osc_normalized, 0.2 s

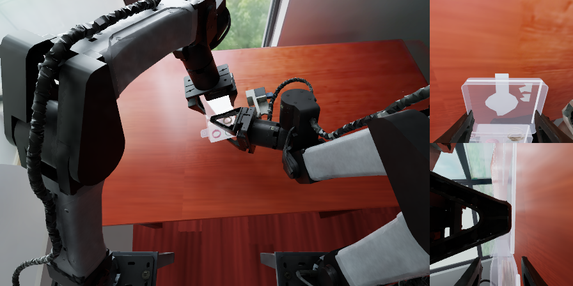R 311 -4 78, 34 90 -28, -9 -26 -96, 44. L 362 -3 80, -11 -26 -96, 17 -96 24, 68. Camera 53 -3 559, 40 1 -91, 0 -100 -1

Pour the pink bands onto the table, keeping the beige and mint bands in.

[0.000, 0.001, -0.007, -0.009, 0.006, 0.004, 0.06, -0.004, -0.025, 0.000, -0.017, -0.025, -0.100, -0.36]
